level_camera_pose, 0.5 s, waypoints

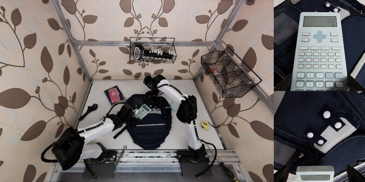R 112 741 482, -7 100 -7, 64 -1 -77, 92. L -6 765 384, 51 72 47, 68 -1 -74, 78. Camera 880, 0 77 64, 100 0 0
R528685371493600493564499423092 L498691346551572547568499426078

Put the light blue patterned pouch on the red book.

R558683361494600493567499426093 L476690367518570569597498476062
